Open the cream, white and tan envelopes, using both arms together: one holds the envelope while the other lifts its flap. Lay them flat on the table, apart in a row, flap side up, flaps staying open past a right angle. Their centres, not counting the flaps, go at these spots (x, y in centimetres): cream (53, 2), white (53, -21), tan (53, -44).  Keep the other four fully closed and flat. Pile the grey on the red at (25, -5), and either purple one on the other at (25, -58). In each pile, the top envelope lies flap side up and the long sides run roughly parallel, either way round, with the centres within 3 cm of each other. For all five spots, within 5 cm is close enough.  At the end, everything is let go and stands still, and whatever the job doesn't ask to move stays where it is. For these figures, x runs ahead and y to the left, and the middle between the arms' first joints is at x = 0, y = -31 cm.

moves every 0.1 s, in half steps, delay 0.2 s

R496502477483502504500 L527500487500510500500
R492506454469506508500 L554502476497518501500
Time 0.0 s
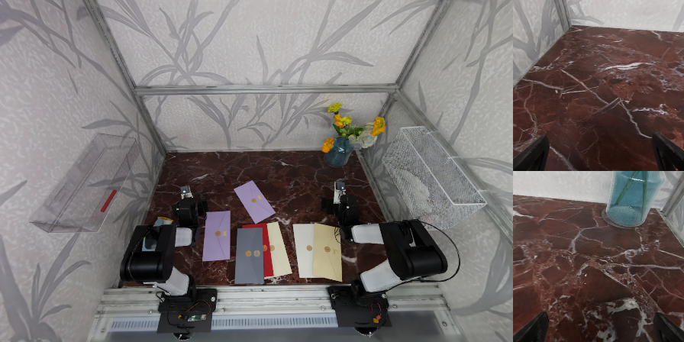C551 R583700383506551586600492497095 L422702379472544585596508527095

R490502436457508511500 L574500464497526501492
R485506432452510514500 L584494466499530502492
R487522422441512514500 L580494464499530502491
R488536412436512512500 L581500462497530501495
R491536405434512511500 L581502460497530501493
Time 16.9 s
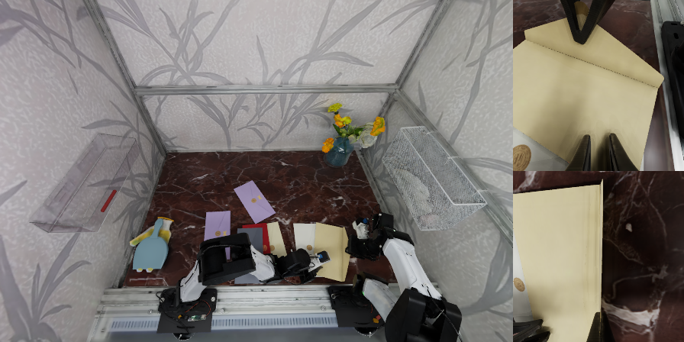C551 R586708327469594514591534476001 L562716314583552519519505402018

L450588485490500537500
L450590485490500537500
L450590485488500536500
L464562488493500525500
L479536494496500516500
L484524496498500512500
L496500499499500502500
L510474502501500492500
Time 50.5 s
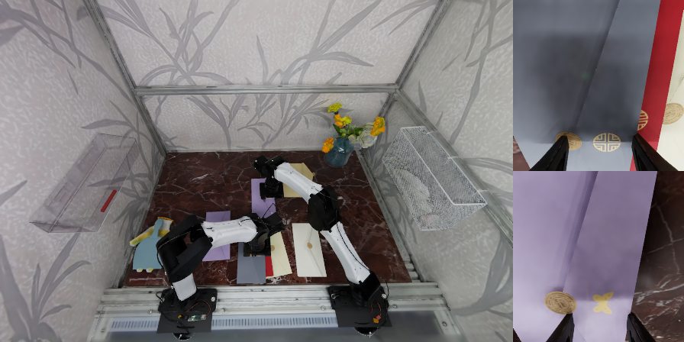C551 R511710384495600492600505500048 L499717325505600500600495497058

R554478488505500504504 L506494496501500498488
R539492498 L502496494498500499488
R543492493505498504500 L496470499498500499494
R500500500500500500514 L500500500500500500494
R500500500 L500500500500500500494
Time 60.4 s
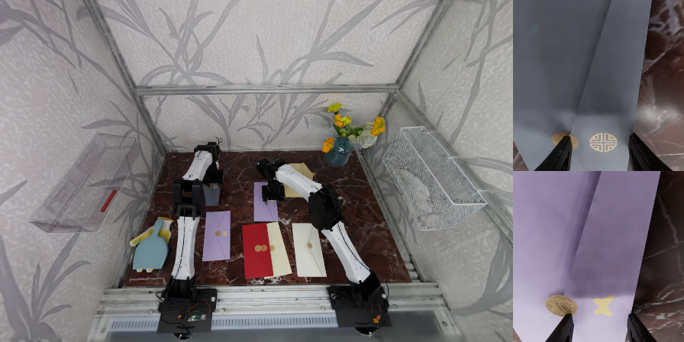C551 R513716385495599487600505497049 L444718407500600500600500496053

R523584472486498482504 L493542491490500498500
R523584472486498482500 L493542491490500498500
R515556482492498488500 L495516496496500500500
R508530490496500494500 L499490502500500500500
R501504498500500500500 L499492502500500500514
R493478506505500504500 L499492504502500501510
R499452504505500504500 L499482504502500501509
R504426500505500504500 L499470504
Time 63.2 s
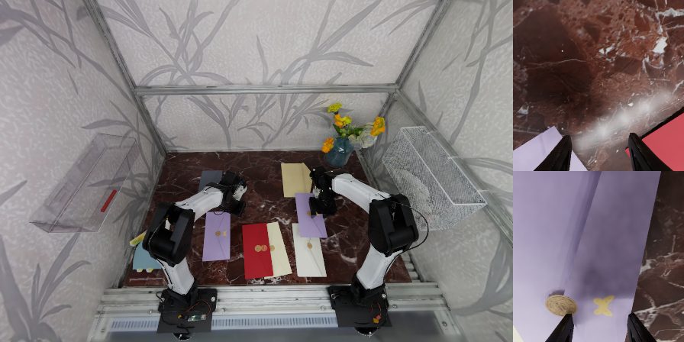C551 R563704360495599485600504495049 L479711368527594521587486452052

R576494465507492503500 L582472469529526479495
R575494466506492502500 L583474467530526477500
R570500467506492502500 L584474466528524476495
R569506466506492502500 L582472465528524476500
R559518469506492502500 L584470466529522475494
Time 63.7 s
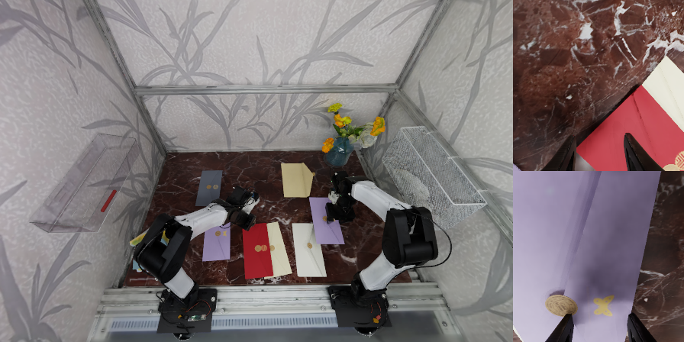C551 R578704354494599485600505494049 L492711356538589525575486436044

R550526474506492502500 L584468466527522474500
R532538484508492501500 L584468466527520474494
R520544493508492501500 L585466468527520474500
R511548498508494501500 L583466467527518474495
R509550504508496501500 L583466467527518474500
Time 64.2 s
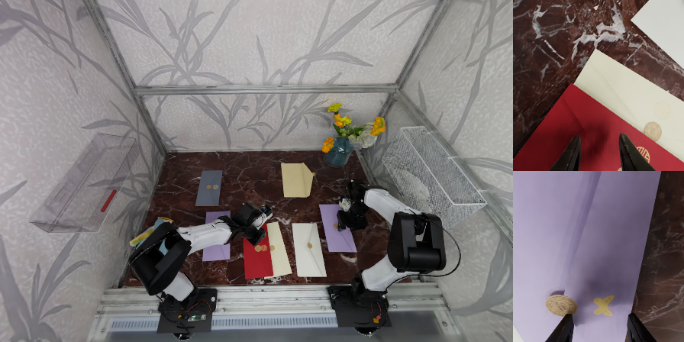C551 R589709348494599484600505495049 L505712343550583525561487422035

R508544497504498501500 L583466467527518474494
R504536489499498502500 L584464466528518472500
R504520491 L584466466527516474494
R503516486 L583472463525516473500
R503514486 L583476463524516475495
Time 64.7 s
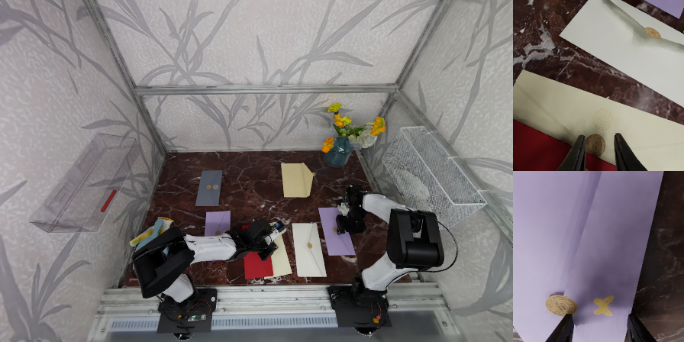C551 R590716348495599485600505498049 L519712331562575523545490411027

R502514484 L581480462522516476500
R502514484 L560476482519510479500
R502514484 L558474483519508479500
R504514484 L555474485519508479500
R504514484 L555478480518510481500
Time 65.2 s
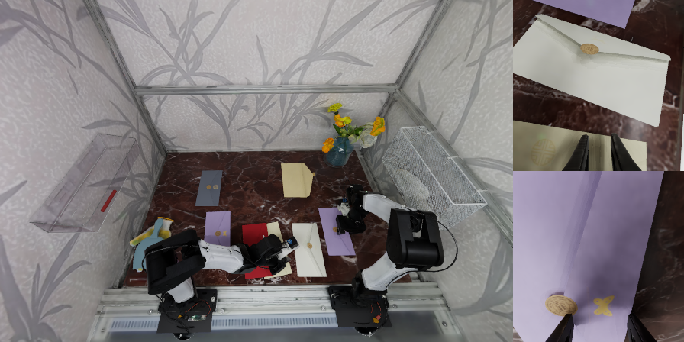C551 R590716348494599485600505498049 L531712320570568520532495405021

R502514484 L544480485515508484500
R502514484 L541476494513506483494
R502514484 L540476496513504483494
R502514484 L539478493513506483495
R502514484 L539476493512506485500
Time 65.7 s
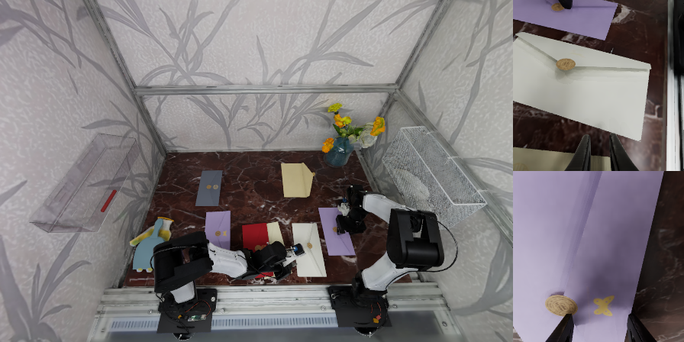C551 R590716348494599485600506498049 L536712315575564519526498403017

R502514484 L536474496512504485500
R502514484 L536474496512504485500
R502514484 L538472495512504485500
R502514484 L537472497512504485500
R502514484 L535472503510502485500
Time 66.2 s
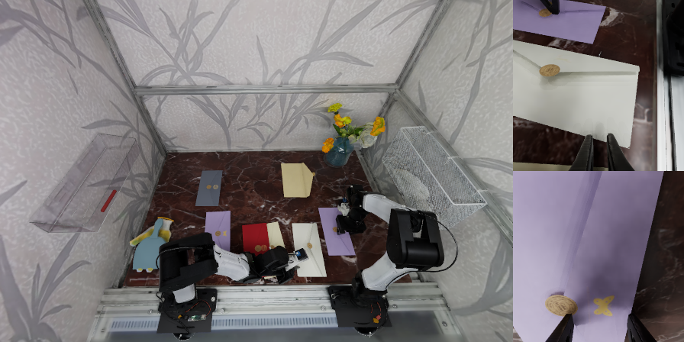C551 R590716348494599485600506498049 L539713312576562518522500402014

R502514484 L532470506510502485500
R502514484 L531468510509500486500
R502514484 L529468509509500486500
R502514484 L527468508508500486500
R502514484 L527470508507500488500
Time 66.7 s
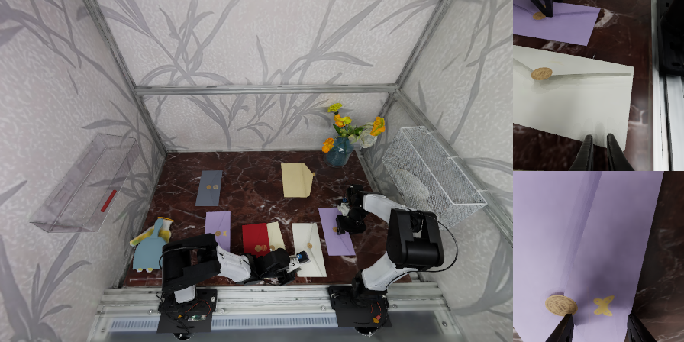C551 R590716348494599485600506498049 L540713311577561517521502402014

R502514484 L527470508507500488500
R502514484 L527470508507500488500
R502514484 L527470508507500488500
R502514484 L527470508507500488500
R502514484 L525472507507500488500
R502514484 L518482505505500491500
R502514484 L507492503
R502514484 L504498501
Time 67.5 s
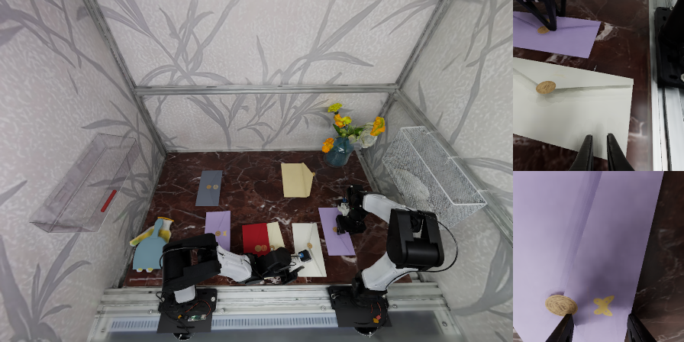C551 R590716348494599485600506498049 L543710312580557519521503402014

R502514484
R502514484
R501504492
R499494497499500502500
R499496497500500500514
R500496500500500500510
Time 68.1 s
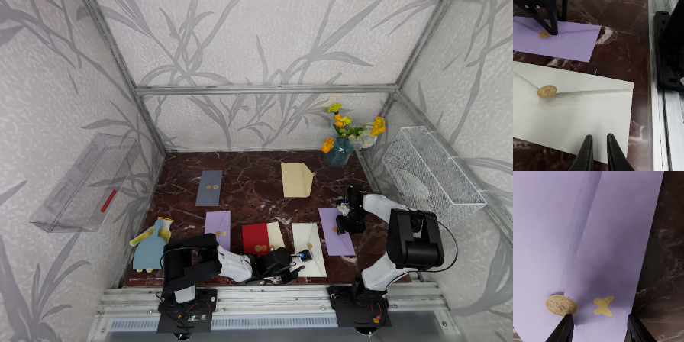C551 R590716348494599485600506498049 L543710312580556519521504402014

R500496500501500503506
R498496499
R496496499
R496496500
R496484499501500503507
R496470499501500503507
R493446497501500503514
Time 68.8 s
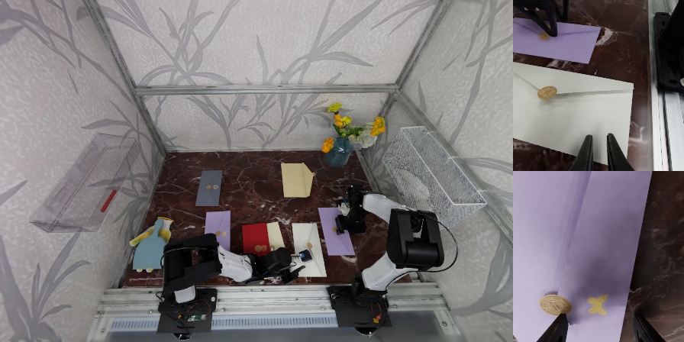C551 R591716348496599485600504498061 L544709312581556519521504402014

R490424498503500503510
R466428489506502507508 L504512501
R443444474505502508500 L507522505
R422470457502502511500 L509532505
R416486451499504513500 L508532507500498500500
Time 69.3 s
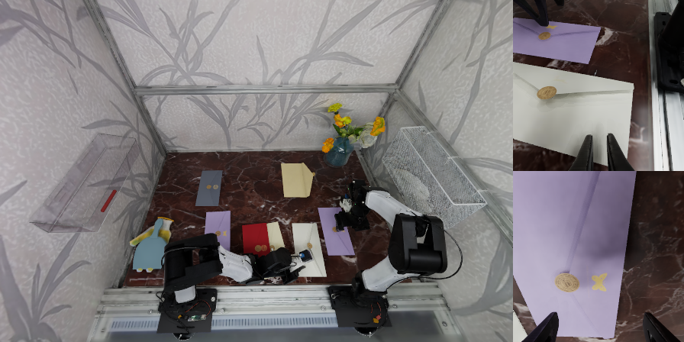C551 R589708348496599487600504499077 L544710312580556519521504402014

R417496447499506513500 L512528509
R418498452501508513500 L514524509
R418498458505510515500 L503522508501498498500
R418496462507510515500 L489530502498498506500
R418498467507512515500 L465556495495498519500
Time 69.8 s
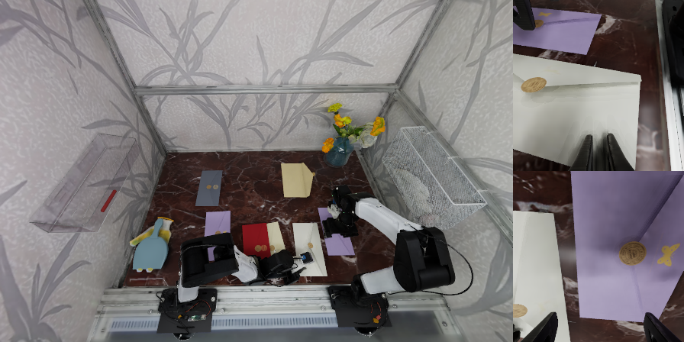C551 R574707339493599486600508502078 L546717313580556520521504402014

R418500469508512514500 L446580490490498531500
R438518478506512507500 L446580490490498532500
R456534486506512500500 L444578489490498532500
R482536497507512494500 L444578489490498532500
R494534504507510492500 L444578489490498532500
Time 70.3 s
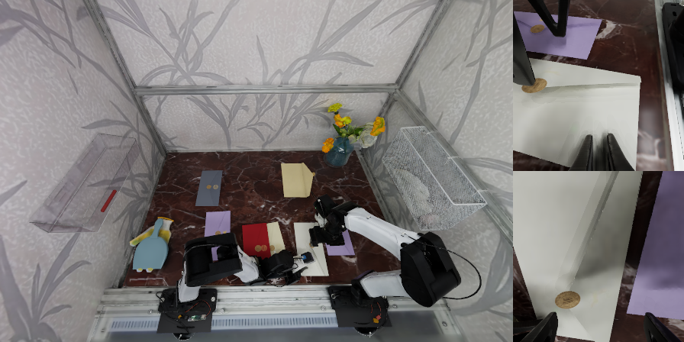C551 R560709332489599488599511502078 L547717313582554520521504402014

R503520510511508493500 L444578489490498532500
R505508508512506496500 L444578489490498532500
R508498507513504501494 L444578489490498532500
R509490505513502505494 L444578489490498532500
R513484505518502509491 L444578489490498532500
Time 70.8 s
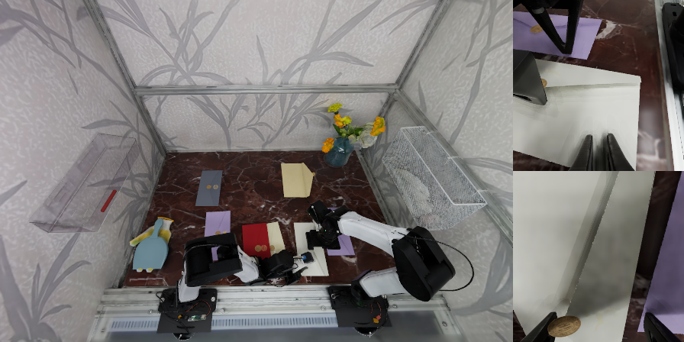C551 R559715331494599490600506499077 L547717313582554520521504402014

R515482506521502512494 L445578488490498532500
R523482507522502510490 L445578488490498532500
R527482508523500507492 L445578488490498532500
R531478508525502507488 L444576489490498532500
R536476507528502506488 L444576489490498532500
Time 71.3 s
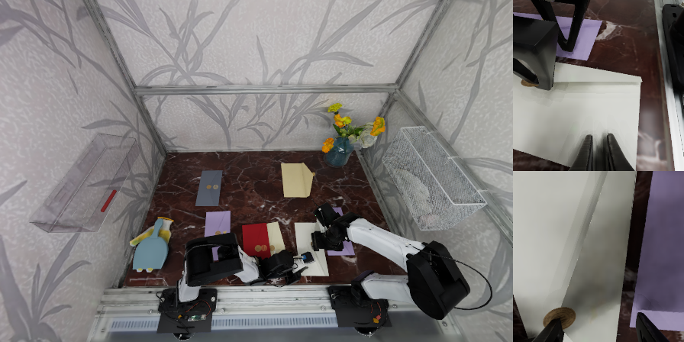C551 R561712331488599499599512498062 L548717313582553520521504402014

R531482508520502503489 L443576487490498532500
R528486506519502505488 L443576487490500532500
R521490502516502508488 L443576487490500532500
R517486500518500513488 L443576487490500532500
R503490503521500523488 L444576485489500534500
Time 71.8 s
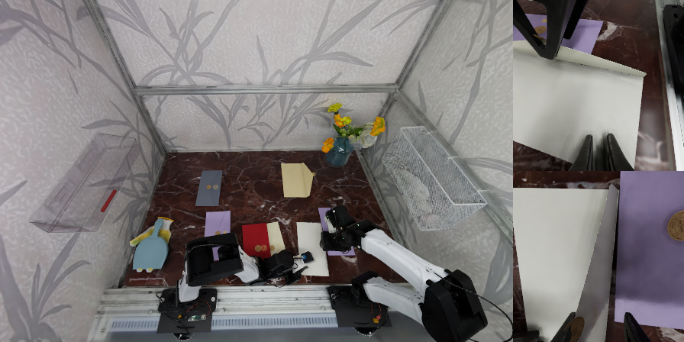C551 R566708331483598512598517498041 L548717314582553521522505402014

R495502502523500530488 L444578485489500534500
R482506502519498529488 L444576485489500534500
R474500507518496526488 L443576487490500532500
R471490515516496519489 L443576487490500532500
R477490515514496514491 L443576487490500532500
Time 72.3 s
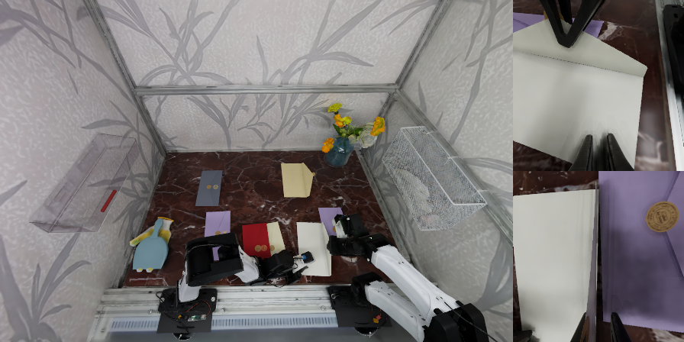C551 R570709330474594522596528495018 L548717314582553521522505402014

R484488513511498511493 L444576485489500534500
R487490512509498510495 L444576485489500534500
R486490510509498510500 L444576485490500532500
R484490509509496510500 L444576485490500532500
R482490508509494510500 L444576485490500532500
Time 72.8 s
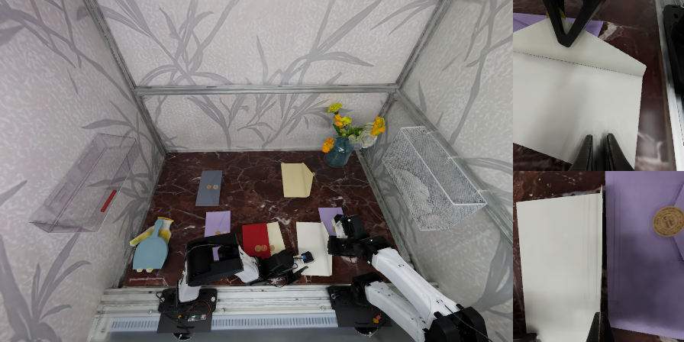C551 R569709330472593525595530495002 L548717314582553521522505402014

R482490508507494509500 L443576487489500534500
R482490508507494509504 L443576487489500534500
R482488508509494510500 L443576487490500532500
R482488508509494510500 L444576485490500532500
R482488508509494510500 L444576485490500532500
R482490508509494510500 L444576485489500534500
R482488508509494510500 L444578485489500534500
R482488508509494510500 L444576485489500534500
R482490508509494510500 L444576485490500532500
R482490508509494510500 L443576487490500532500
R482490508509494510500 L443576487489500534500
R482490508507494509500 L443576487489500534500
R482490508507494509500 L444576485490500532500
R483490506507494509500 L444576485490500532500
R483490506507494509500 L444576485490500532500
R483490506507494509500 L443576487489500534500
R483490506507494509500 L443576487489500534500
R483490506507494509500 L444576485490500532500
R483490506507494509500 L461550490491500522500
R483490506507494509500 L479524494496500511500
R483492506507494509500 L480522497496500511500
R485492507505494508500 L497498501499500502500
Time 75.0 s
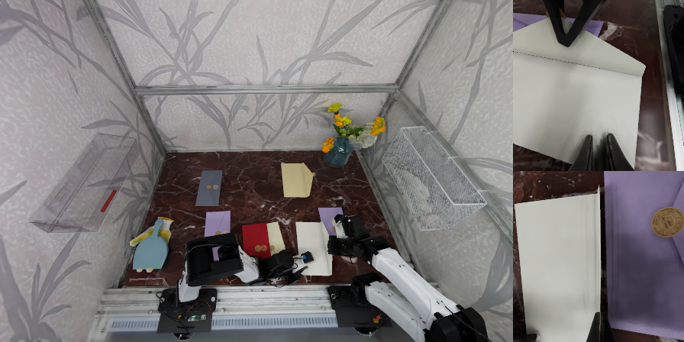C551 R569709331472592526595530495002 L548717314582553521522505403014

R485494505503496508500 L512474507504500491500
R487496506502498507500 L517468506504500489500
R489470513 L510446508501498492500
R493448519499504502500 L502420511498494493500
R494422528499506502500 L475420520489482500507
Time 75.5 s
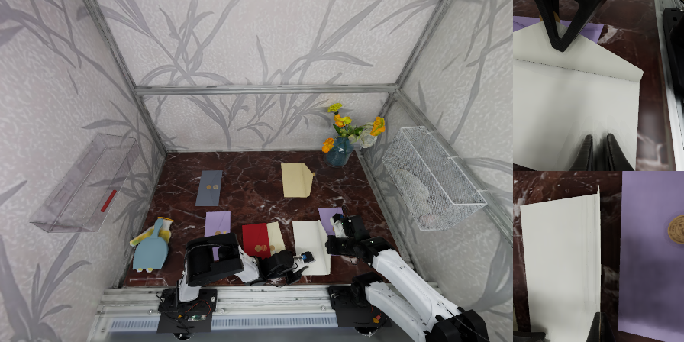C551 R566707331466590527594535500002 L548716314583552521522505403014

R495414530497508501500 L450428530483472504507
R495420524493510497500 L429462535473464513510
R497428518489510496500 L410494539469458520506
R491436524489510496500 L400510539465456525509
R487444534491510496500 L395514535465456525507
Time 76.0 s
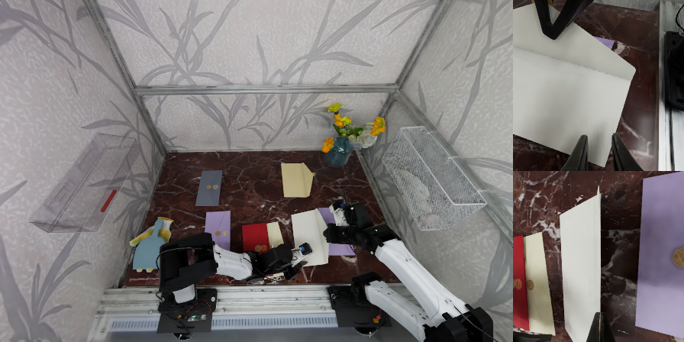C551 R562692337462588529592539502002 L543705317579555526532500405025

R477458543493510497500 L393512534465456525510
R473464549495510496500 L392512532465454525506
R469470559497512497500 L392510530465454525509
R468474567501512496500 L395506529465454523506
R465480575504514495500 L401496531466456521510
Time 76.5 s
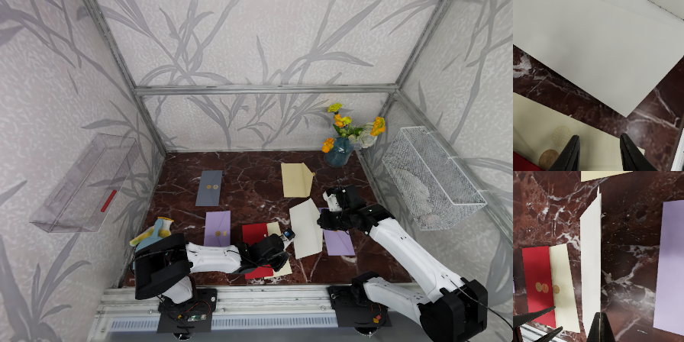C551 R554682345460588525591541501002 L526706324562571532555489417039

R464482578508512497500 L405490530467456520507
R462484582508512497500 L407488525467456520509
R463486586510514497500 L406490518465458519506
R460488588510514497500 L404492515465460519509
R461490586510512497500 L403492514465460519506
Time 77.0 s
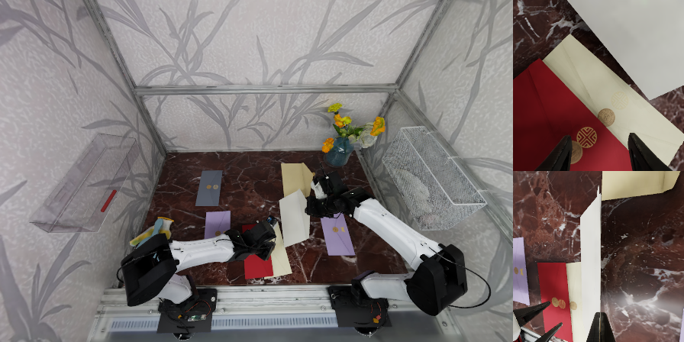C551 R544680356458588523590543500002 L508708332541585532578486439054

R461490586510512497500 L405490513465460519509
R461490586510512497500 L408492510465460519507
R461492586510512497500 L407496508463460518510
R459492585510512497500 L406500505462460520506
R461494586510512497500 L404500504462460522509
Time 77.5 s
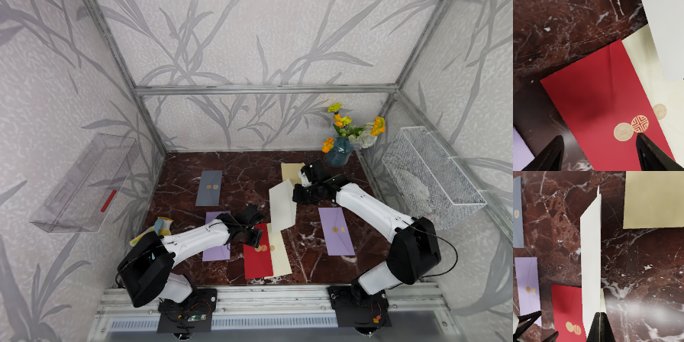C551 R533680370456586526589545501002 L491707338523594525592488463069

R461496586510512495500 L407498503462460520506
R461496586510512495500 L407498503462462520509
R461498586508512497500 L406498500463462518506
R462500584508512497500 L410506500471472515500
R464502583508512497500 L413514499479482509500
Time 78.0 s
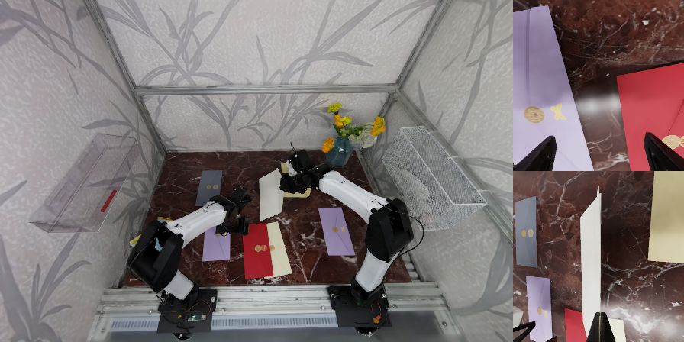C551 R521680383455584529588547502002 L473708345505599510599495490083

R466508579506512496500 L440510490485492505500
R466512579504510495500 L465504485489498502500
R468520578501510496500 L485502477490502503500
R472528573501510496500 L490500475490502503500
R477540566498510499500 L492500476490500503500
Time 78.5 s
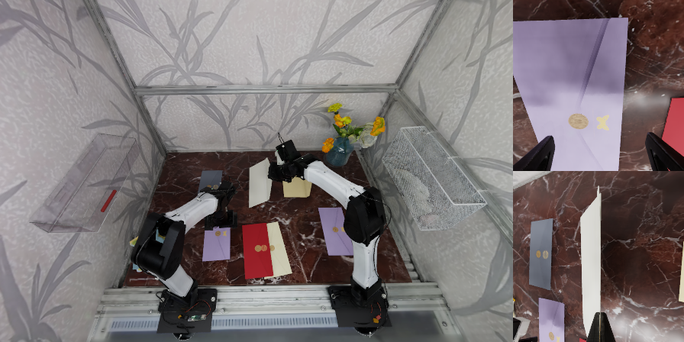C551 R510679398452581532587550504002 L462710349501600503600499502084

R480548565496510500500 L490500475490500503500
R486560559495508502500 L490500477490498503500
R495568554493508506500 L490500477490498503500
R511578543493508508500 L490500477490498503500
R516576542493508512500 L490498477491500501500
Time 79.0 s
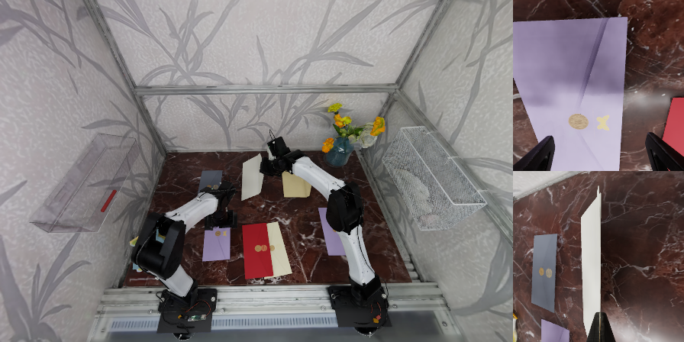C551 R502686409449580532585553504002 L462711349501600503600499501084

R524554539497510507500 L490498477491500501500
R525560535495510507500 L492498476491500501500
R523562530495508507500 L492498476491500501500
R522568527495506507500 L492498476491498501500
R525560524495508502500 L492498476491498501500
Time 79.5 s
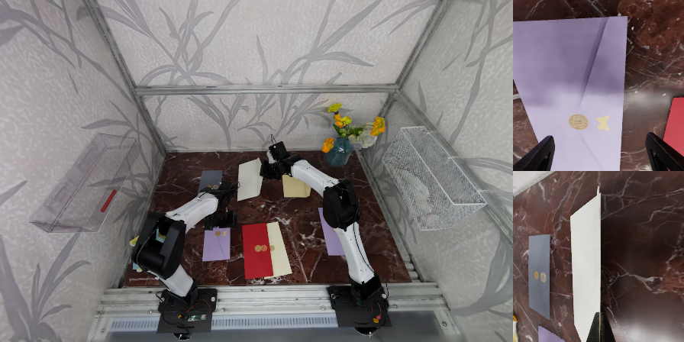C551 R501695412443577528580559502002 L462711349501600503600499501084

R525554524496508500500 L492498476491498501500
R523546524497508501500 L492498476491498501500
R523546524497508501500 L492498476491498501500
R526550523496510499500 L492498476491498501500
R528552521494510498500 L492498476491498501500
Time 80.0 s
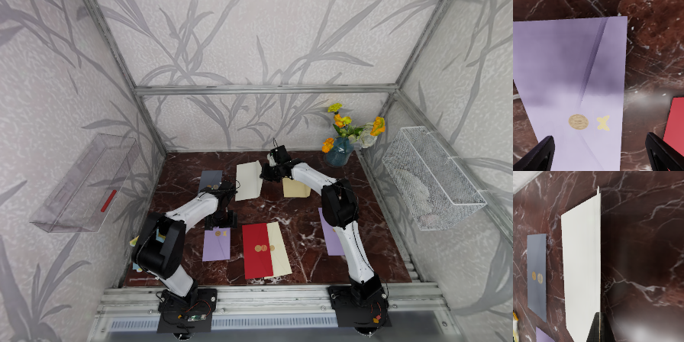C551 R501701413438574526577564503002 L462711349501600503600499501085

R529552520494510498500 L493498478493498502500
R529550520494510498500 L496498483
R529546520494510498500 L497496490
R527542519495510496500 L500494496
R526538516495510496500 L500494496
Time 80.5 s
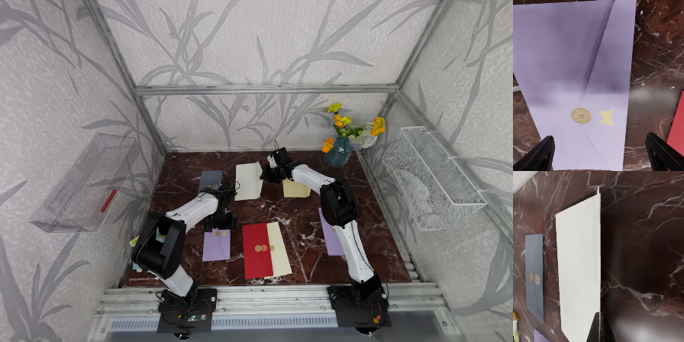C551 R502704414436573526575566502002 L461711346500600499600500501085

R526534516496510494500 L500494496
R527534514496510494500 L499494497
R528536515494510493500 L499494497
R527536514494510493500 L501494498
R528536515494510493500 L501494498
R528534515495510492500 L501494498
R528532517497510492500 L499494497
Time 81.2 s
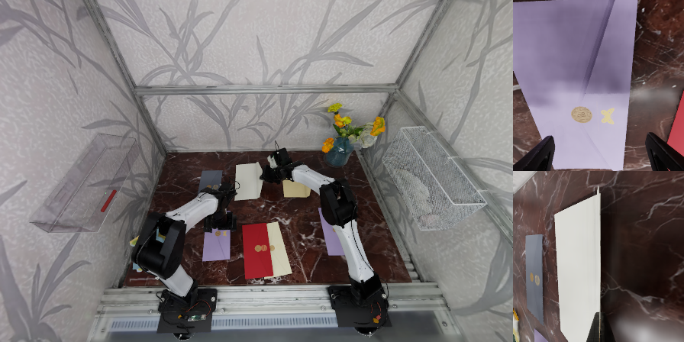C551 R502705415435572525575566502002 L461711346499600499600501501085

R528532515497510492500 L501494498
R528532515497510492500 L501494498
R528532515497510492500 L501494498
R528532515497512492500 L501494498
R528532515497512492500 L501494498
R527530514496510494500 L501494498
R523528513496510494500 L500494500
R521528512496508494500 L500496500
R519526512496508494500
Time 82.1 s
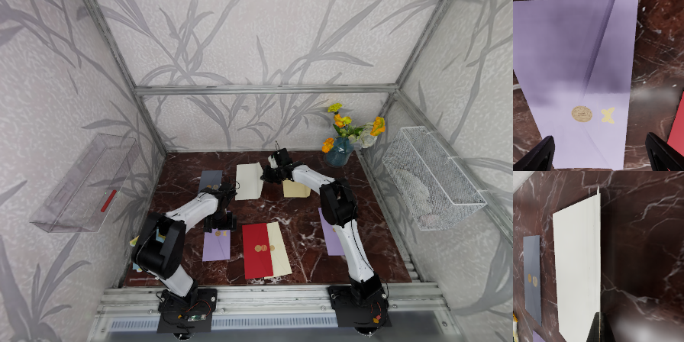C551 R502706415436572525575566501002 L461711346499600499600501501085

R519524512498508495500
R518522513498508495500
R518520513498508495500
R518520513498508495500
R519520512498508495500
R518520513498508495500
R518520513498508495500
R518520513498508495500
R518528513498508495500 L501520509500498500500
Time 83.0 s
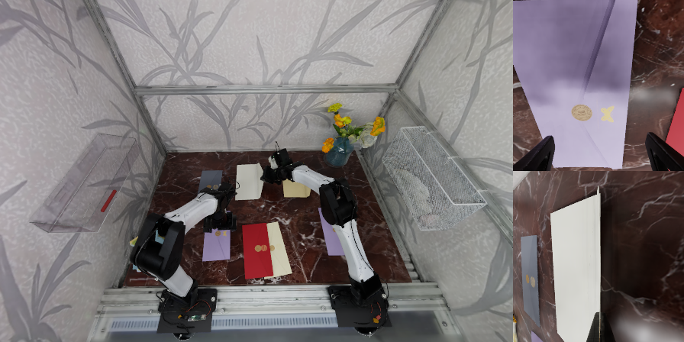C551 R503707415436573525575566501002 L461710346500600499600500502085

R518538513498508495500 L500540517498494499500
R506506513504504500518 L501548515498494499500
R491468514511500506518 L501550513
R485456511514498509512 L500538511
R493446506510498508513 L498532506498498499500
R506438502509498505513 L496534499496498500500
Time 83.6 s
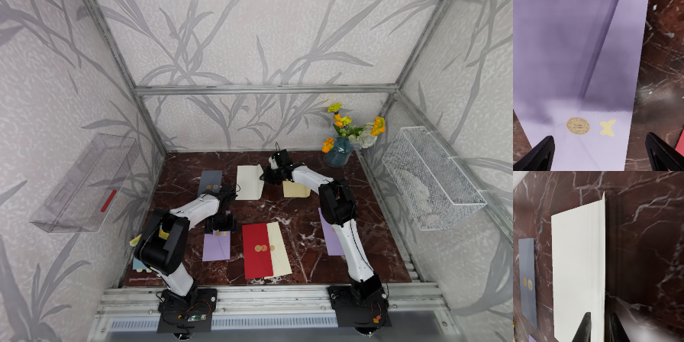C551 R503708416435572526575567501018 L461716346500600498600500503085

R522420493504500501511 L493538491492498503500
R532402484503500499500 L490538486490498505500
R548396475500500494506 L490534486490498505500
R560402467498500489500 L489540479485498505500
R570432452494498481507 L486542475485498507495
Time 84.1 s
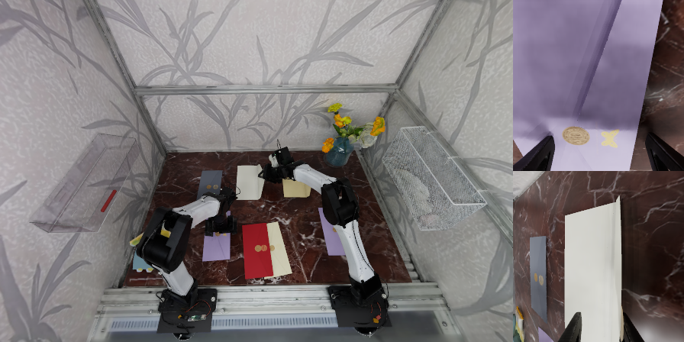C551 R503702415434571525573568502036 L461719345500600497600500504085

R575462437493496474505 L485546471483498506495
R577490427491494467508 L485546471483498506488
R579500427494492466506 L485546471482498508488
R579500432496492464509 L485546471483498506488
R581498433499492463506 L485546471483500506488
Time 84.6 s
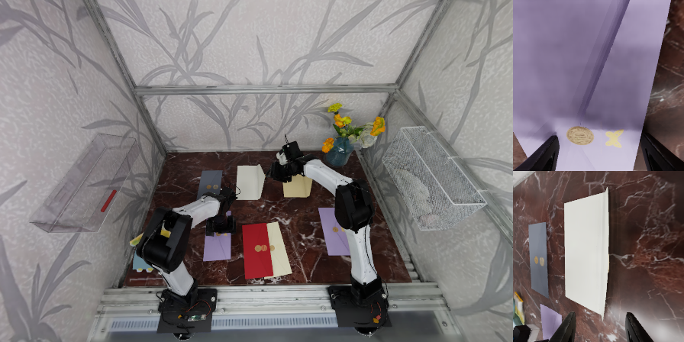C551 R513693406441578521580560502047 L461719345500600497600500504074

R580494436501492464508 L485548471483500506488
R580492436501492464505 L484548470483498506488
R583492440500492466507 L482550469482498508488
R587494439499492468505 L482550469480498507488
R585494445501494470506 L490526486490498503488
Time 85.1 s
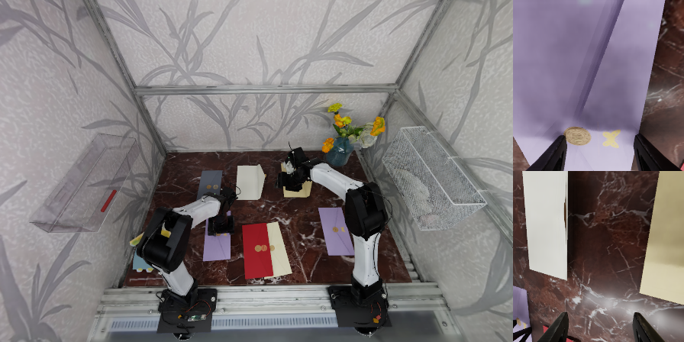C551 R525697393456589514590544505060 L461719345499600497600501504061

R581494450499496474500 L499502504500498500488
R569490460500496478500 L505490515508498497488
R571492459500496478500 L508462512505498498488
R580492453500496478500 L512434509505498498494
R589494446498496478506 L533424504503500499494
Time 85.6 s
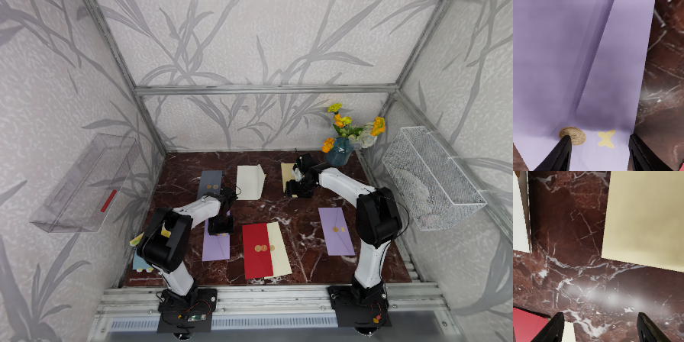C551 R536698383467594511594532508066 L461718346500600498600500504053

R592492445497496480506 L551430500500498500494
R591492447497494480505 L571458488496498500504
R591492447497494480500 L577480484495496502500
R591494447494494481500 L580498486495494502500
R592494445494494483500 L583508489495492502500
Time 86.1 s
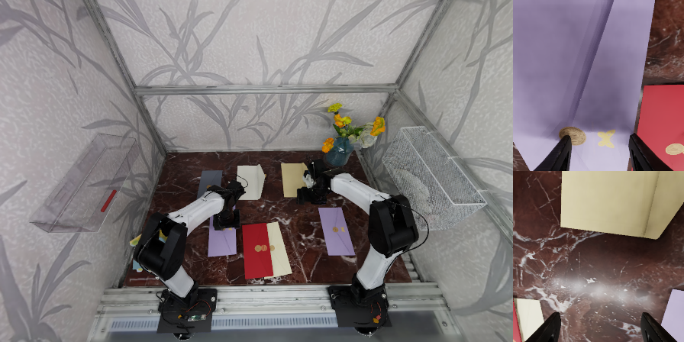C551 R550700375476597508597524509073 L470706346502600502600498503054

R592494445494496483500 L586508494496490500500
R590496442494494483500 L589506497498490499500
R588496444493494485506 L590506500498490499500
R588496444493494485506 L591508498500490500500
R589496442491494484505 L589510496498490499500
